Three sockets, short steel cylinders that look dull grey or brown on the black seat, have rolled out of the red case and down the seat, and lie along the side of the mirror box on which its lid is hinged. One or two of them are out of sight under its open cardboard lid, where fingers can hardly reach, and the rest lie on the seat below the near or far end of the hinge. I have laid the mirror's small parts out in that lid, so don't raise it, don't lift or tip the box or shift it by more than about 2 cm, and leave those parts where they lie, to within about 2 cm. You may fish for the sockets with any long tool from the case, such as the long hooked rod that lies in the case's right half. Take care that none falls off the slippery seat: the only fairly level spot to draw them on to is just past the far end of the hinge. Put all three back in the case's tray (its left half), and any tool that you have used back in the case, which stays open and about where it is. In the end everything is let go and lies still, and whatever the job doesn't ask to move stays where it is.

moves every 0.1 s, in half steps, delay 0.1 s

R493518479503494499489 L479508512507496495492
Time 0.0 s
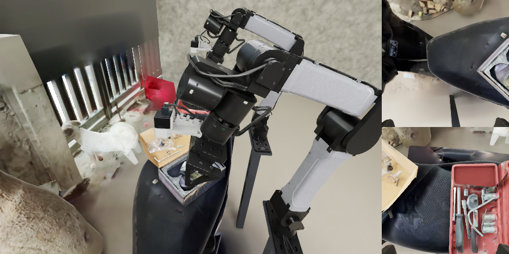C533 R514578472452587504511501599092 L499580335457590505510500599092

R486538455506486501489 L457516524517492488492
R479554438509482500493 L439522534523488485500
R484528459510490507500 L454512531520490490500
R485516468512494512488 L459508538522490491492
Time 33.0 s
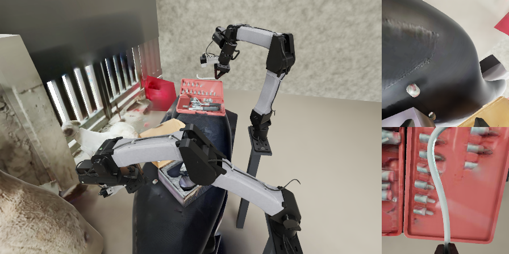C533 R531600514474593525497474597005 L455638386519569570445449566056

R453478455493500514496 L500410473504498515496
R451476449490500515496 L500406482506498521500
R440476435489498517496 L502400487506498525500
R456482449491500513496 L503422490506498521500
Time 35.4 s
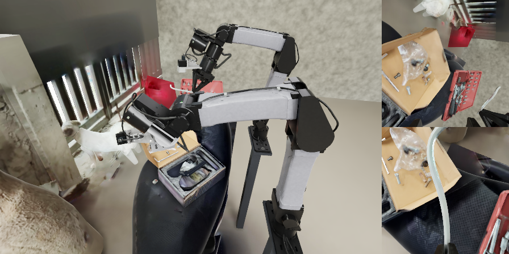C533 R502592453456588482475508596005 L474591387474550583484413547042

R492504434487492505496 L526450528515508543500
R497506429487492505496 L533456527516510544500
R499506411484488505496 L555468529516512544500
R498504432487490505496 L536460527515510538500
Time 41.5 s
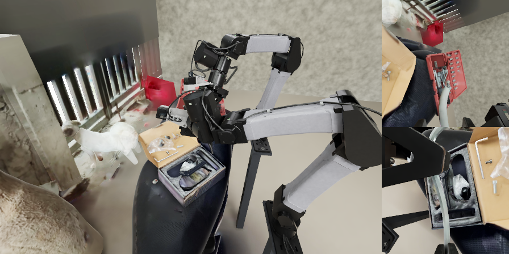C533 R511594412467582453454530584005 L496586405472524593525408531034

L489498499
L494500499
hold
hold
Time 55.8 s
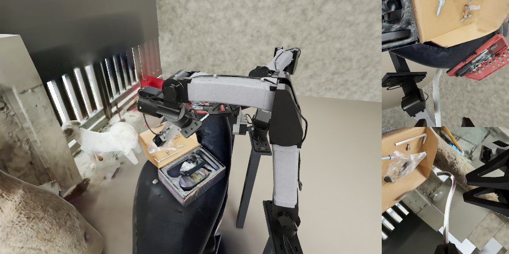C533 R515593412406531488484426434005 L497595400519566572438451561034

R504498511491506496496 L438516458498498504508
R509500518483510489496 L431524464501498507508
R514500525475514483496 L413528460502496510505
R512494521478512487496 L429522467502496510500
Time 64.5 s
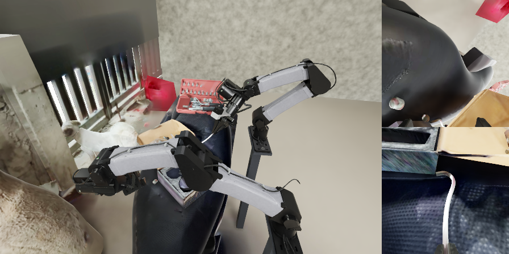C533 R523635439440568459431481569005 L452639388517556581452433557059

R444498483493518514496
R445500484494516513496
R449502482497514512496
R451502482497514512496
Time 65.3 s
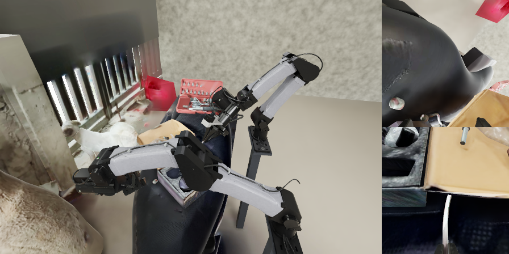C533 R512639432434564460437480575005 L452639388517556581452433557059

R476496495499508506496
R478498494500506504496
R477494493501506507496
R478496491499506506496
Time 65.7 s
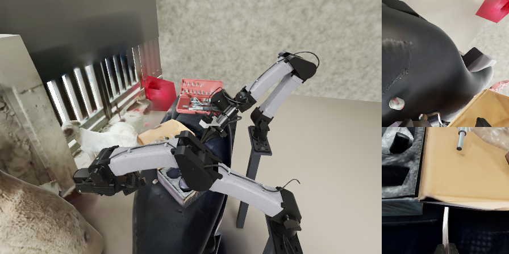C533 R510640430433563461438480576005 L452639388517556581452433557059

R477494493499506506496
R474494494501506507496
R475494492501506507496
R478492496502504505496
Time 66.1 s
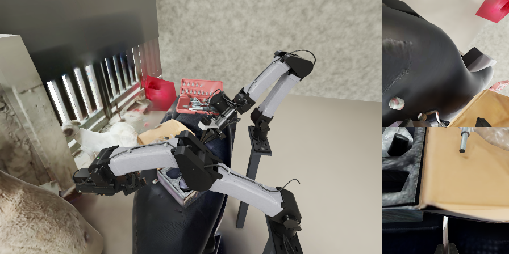C533 R509641429433563461438481576005 L452639388517556581452433557059

R482490500502506505496
R483488503500506504496
R485488504500506504496
R485488504500506504496
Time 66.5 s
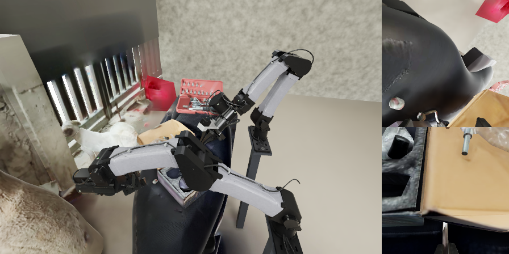C533 R508641428433563462438480576005 L452639388517556581452433557059

R485488504502504505496
R485488504502504505496
R485488504502504505496
R485488504502504505496
R485488504502504505496
R486488502502504505496
R487490500
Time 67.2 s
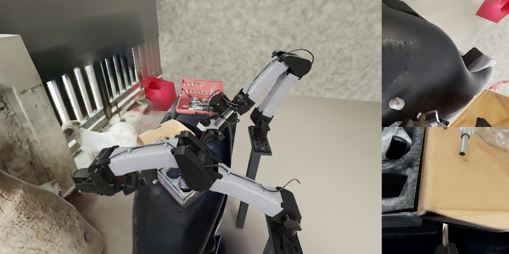C533 R508641428432563462439480577005 L452639388517556581452433557059

R489490499
R491490500
R491490500
R492490498
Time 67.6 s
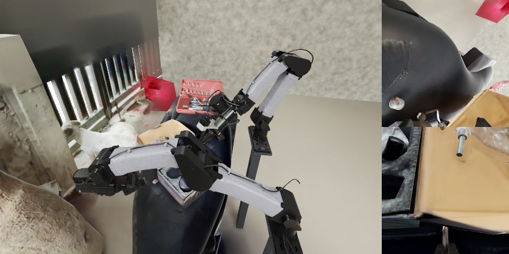C533 R508641428431563463440479577005 L452639388517556581452433557059

R492490498
R492490498
R492490498
R492490498
R495492497
R497494496
hold
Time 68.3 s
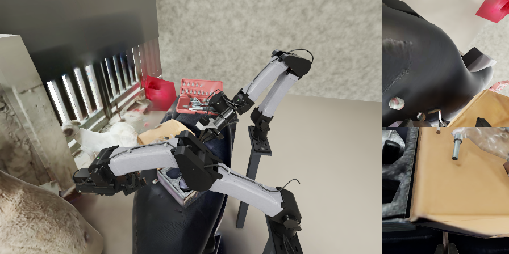C533 R507640429430562464441478578005 L452639388517556581452433557059

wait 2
R495500496497498501496
R492502494
R487502494495496502496
R486500493496494505496
R486500493494494504496
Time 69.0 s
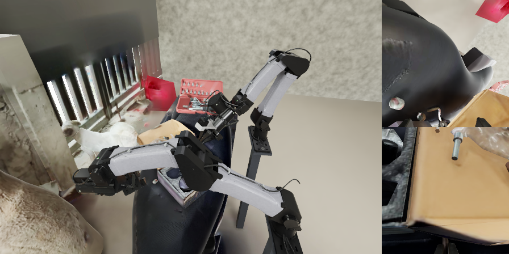C533 R506641428431562464441479578005 L452639388517556581452433557059

R487500489493492505496
R489500490493492505496
R488500492493492505496
R489502495493492505496
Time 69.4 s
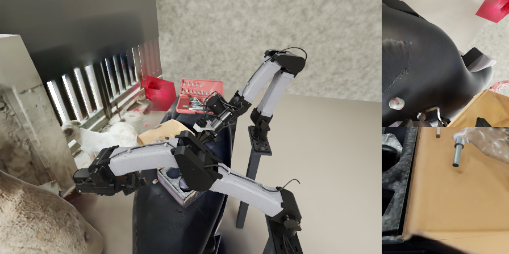C533 R504642427430561461439479577005 L452639388517556581452433557059

R489502495494492504496
R491504496494492504496
R493508496495492502496
R498508499496492503496
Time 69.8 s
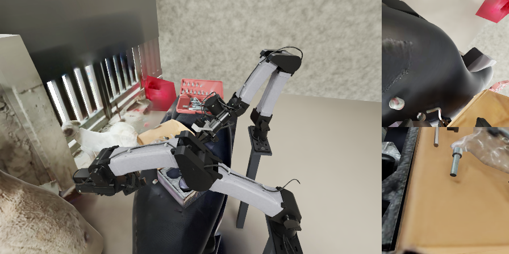C533 R501642426430558459439480576005 L452639388517556581452433557059

R502510501498494499496
R508512502499494497496
R508512502
R508512502499496497496
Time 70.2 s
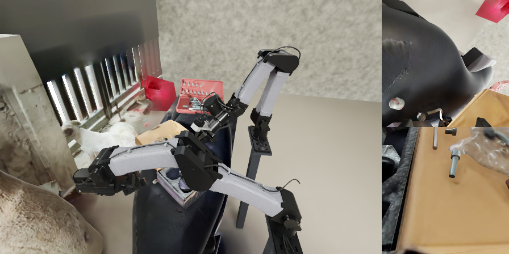C533 R500641426429556457438479576005 L452639388517556581452433557059

R508512502
R510512503
R510512503500496496496
R510512503500496496496
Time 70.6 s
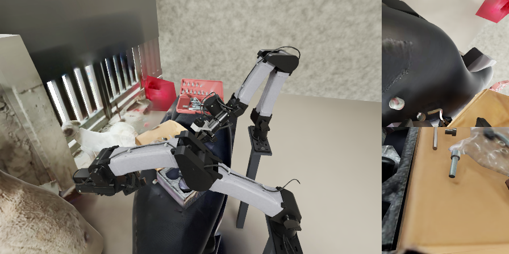C533 R500641426429556457438479576005 L452639388517556581452433557059

R510512503500496496496
R510512503500496496496
R510512503500496496496
R510512503
R510512503
R510514503
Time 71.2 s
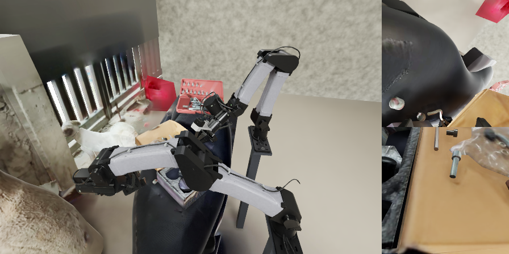C533 R500641426429555456437479575005 L452639388517556581452433557059

R508514502
R508514502
R508514502
R508512502
R508514502
R508514502
R508512502
R509512500
R510512498502498496496
R509512495
R508512493504496497496
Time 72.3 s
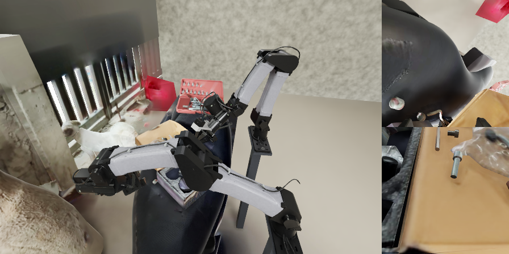C533 R500641426430555455436479574005 L452639388517556581452433557059

R509512491504496497496
R509512491505496498496
R508512493
R508510493
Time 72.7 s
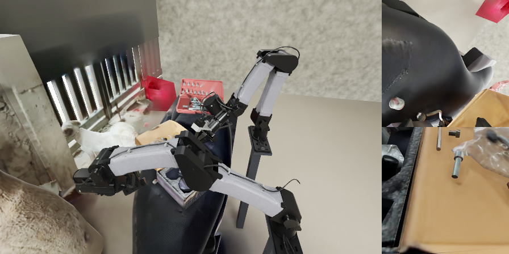C533 R500641425430555455436478573005 L452639388517556581452433557059

R509510495
R509510495
R509510495
R509510495
R509510495
R509510495
R509510495
R507508499
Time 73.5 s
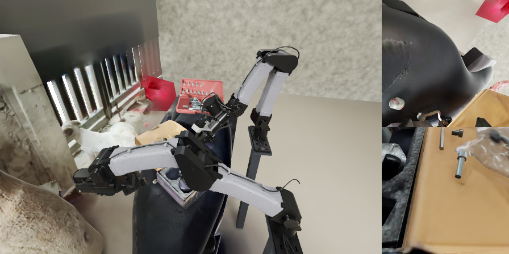C533 R500642425430555455435477572005 L452639388517556581452433557059

R506508501
R504506502
R504506502
R504506502
R504506500
R504506500
R504506500
R505506503
R504506502
R504506502
R504506502
R504506502
R504506502
R505506503
R504504502
R507506499499498497496
R508506497
R509506495501496498496
R509508495501496498496
R509508495
R509506495
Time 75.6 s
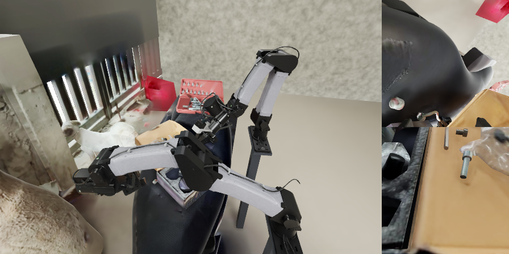C533 R501642424431556454434477571005 L452639388517556581452433557059

R508506497
R508506497
R508506497
R508506497
R508506497
R508506497
R508506497
R507506499
R507506499
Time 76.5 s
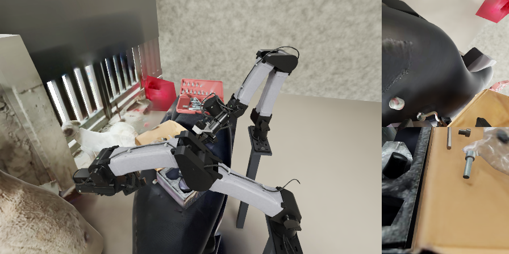C533 R501642424431556454434476571005 L452639388517556581452433557059

R507506499
R507506499
R507506499
R506504501
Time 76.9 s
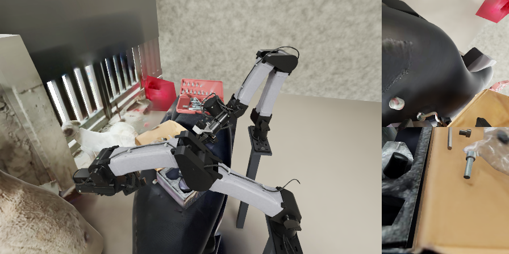C533 R501642424431556454433476571005 L452639388517556581452433557059

R506506501
R504506500
R504504500
R504506500
R507502504498500495496
R511500505500500491496
R513498509501500489496
R517494511503500490496
R515492514505500489496
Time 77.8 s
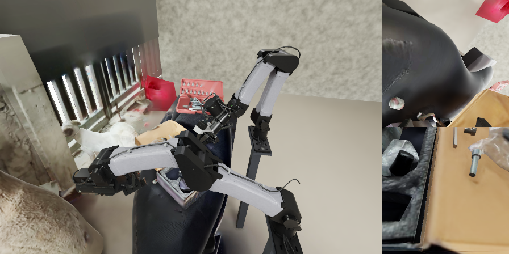C533 R503642423433557453432477570005 L452639388517556581452433557059

R514490518504502491496
R511488519506500492496
R511486519508500493496
R511484519508500493496
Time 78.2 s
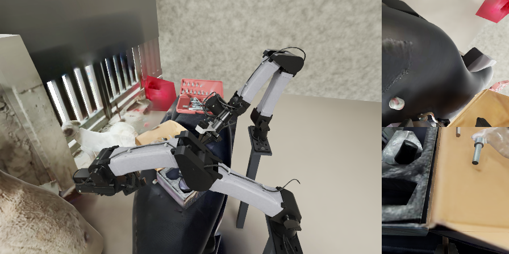C533 R505643425435561455431479570005 L452639388517556581452433557059

R512482517507500495496
R510482516506500496496
R510482516506500496496
R505484513
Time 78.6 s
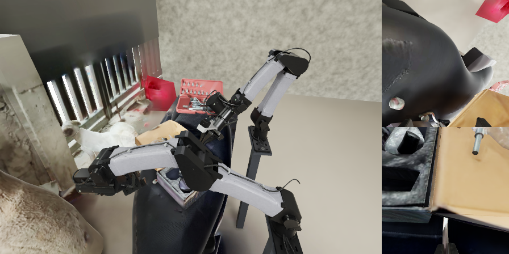C533 R508642427437564456431479569005 L452639388517556581452433557059

R505482513
R505480516
R505482513505500498496
R506482514
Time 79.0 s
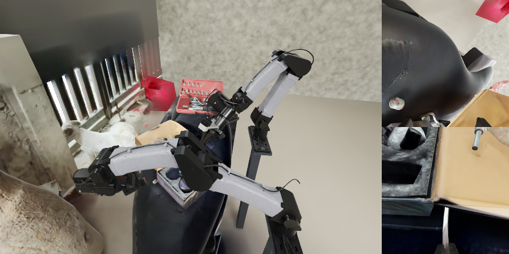C533 R509641428437565457431479569005 L452639388517556581452433557059

R506482514
R504480515
R501482512
R497484510
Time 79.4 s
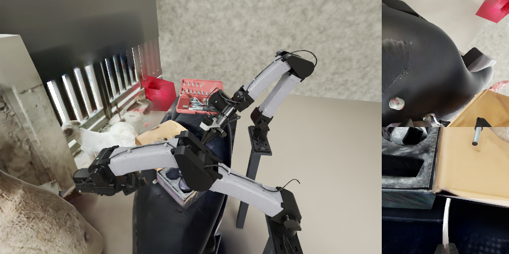C533 R511641429438566457431479569005 L452639388517556581452433557059

R496484507
R496484507
R496484507
R496484507
R495484506
R495486506
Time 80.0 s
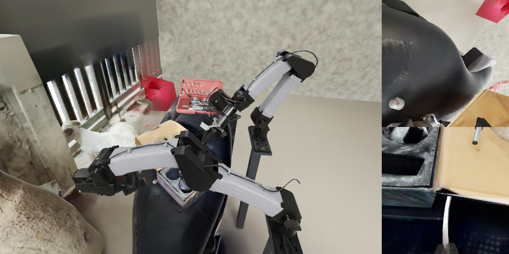C533 R512640430438566458430479569005 L452639388517556581452433557059

R493490505
R494490504
R491488505
R491488505
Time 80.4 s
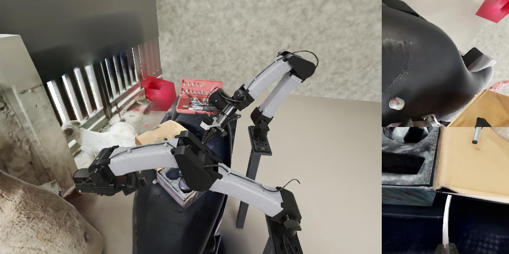C533 R512640430439567458430479568005 L452639388517556581452433557059

R491488505
R491488505
R492488503
R492490503
R494492504
R494492504
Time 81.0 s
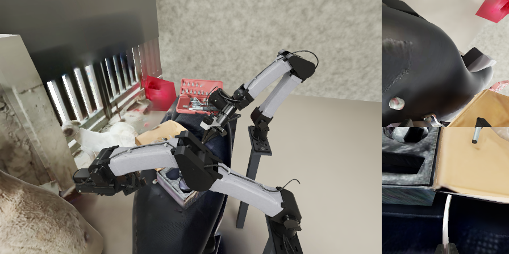C533 R512640430439567458430480568005 L452639388517556581452433557059

R492492503
R492492503
R492492503
R492492503
R492492503
R492492503
R492492503
R492492503 L513506486486500493494
R492492503 L524512474471498486494
R493492501 L535516461458496477489
R493492501 L543516454451494474492
R493494501 L549512450446494474488
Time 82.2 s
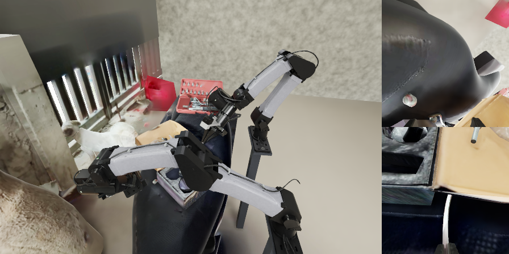C533 R512640430439567458430480568005 L454642386520563575448442563048

R493492501 L552508450443494474492
R493494501 L561502458449496477492
R493494501 L562492468456498481495
R493494501 L553484479466500488500
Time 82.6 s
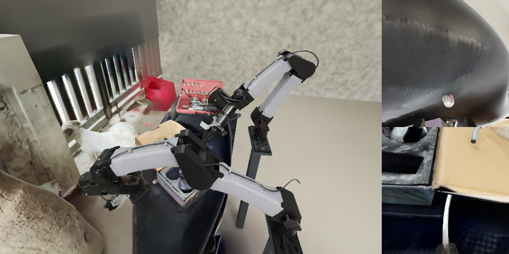C533 R512640430439567458430480568005 L460648380529575560439466572035

R493494501 L543482490478500496500
R493494501 L538482496484500501500
R495494502 L531484500488500505500
R494494499 L511480505492502512500
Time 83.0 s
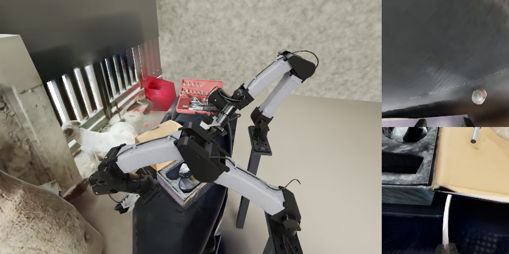C533 R512640430439567458430480569005 L469649378535577553437478574034

R494494499 L501480507493502514500
R494494499 L498480508496502513500
R494494499 L503480508494502513500
R494494499 L501478507494502513500
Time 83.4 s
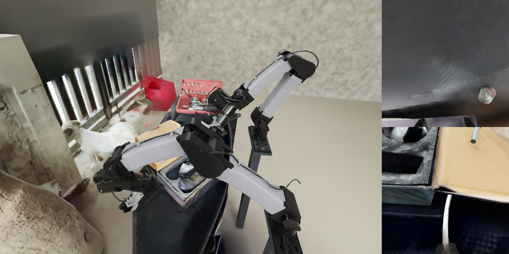C533 R512640430439567458430480569005 L471650379535578552437479574034

R494492499 L503476508494502513500
R494494499 L504474511495502511500
R496494500 L507476512496502509500
R496494500 L507476512496502507500
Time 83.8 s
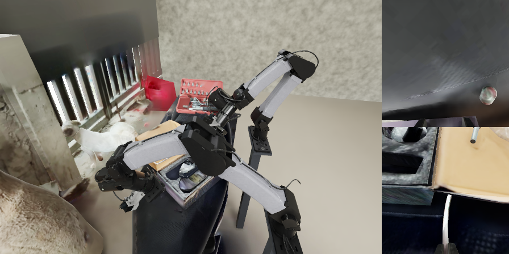C533 R512640430439567458430480569005 L472650379534579551437479574034

R496494498 L505476512498502508500
R496494498 L505476512498504508500
R496494500 L505476512498504508500
R496494500 L505476512497504505500
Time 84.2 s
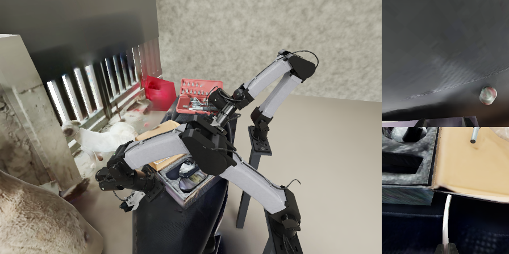C533 R512640430439567458430480569005 L472650379533579551436478574034

R496494498 L505476512497504505500
R496494500 L505476512497504505500
R496494500 L505476512497504505500
R496494498 L505476512497504505500
R496494500 L505476512499504506500
R496494500 L505480509
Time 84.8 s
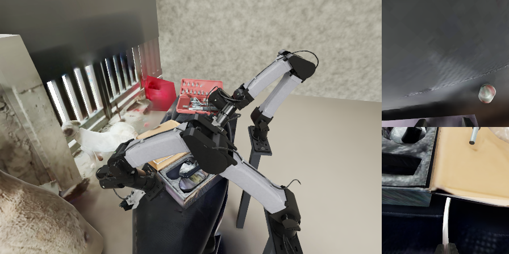C533 R512640430439567458430480569005 L472649380532580550438478575034

R496494498 L504486502
R496494500 L504494497
R496494500 L504498497
R496494498 L504498497
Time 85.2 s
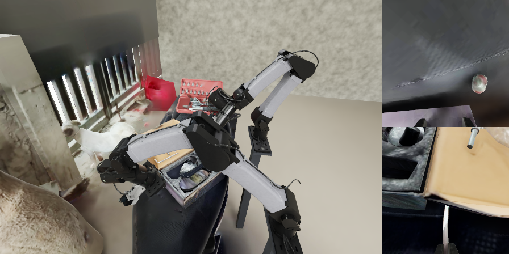C533 R512640430439567458430480569005 L472647381531581549439477576034

R496494498 L504498497
R496494500 L504498497
R496494498 L504498497
R496494498 L504498497
R496494498 L504498497
R496494498 L504498497
R496494498 L504498497
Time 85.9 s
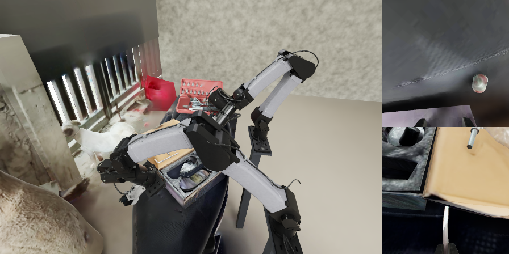C533 R512640430439567458430480569005 L472647381531581549439477576034

R496494500 L504498497
R496494498
R496494498
R496494498
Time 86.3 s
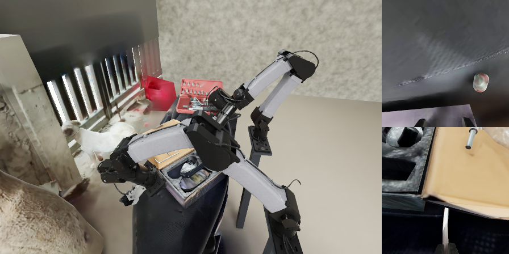C533 R511640431439567458430479569005 L472647381531581549439477576034

R496494498
R496496498
R496496498 L479492488
R496496498 L459484480
R496496498 L437478487512500503504
R496496498 L435498488517502506500
R499496497 L462522490514502498500
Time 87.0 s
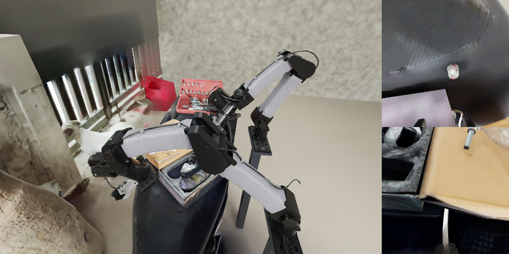C533 R511640431438567459431479569005 L465639381526581553440470574036

R499496497 L474528503518504500506
R499496497 L475524514522506504506
R499496497 L469520518524506510500
R499496497 L472524511518504509500
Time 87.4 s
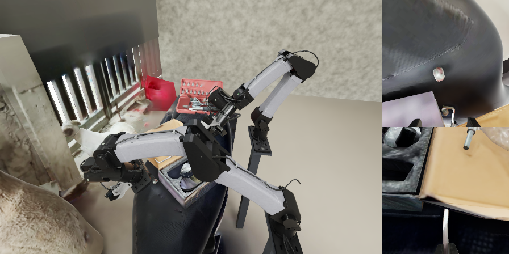C533 R511640431438567459431478569005 L461638382526575561441462572043

R499496497 L471528508516504508505
L471530506515502510505
L465532507514502512500
L465532507514502512500
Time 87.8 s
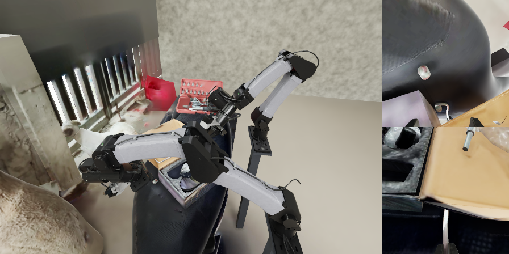C533 R511639431438567459431478569005 L460637385525570567443455569047

L461534507515502514500
L459536507514502516500
L461534503511502514500
L464534500506502514500
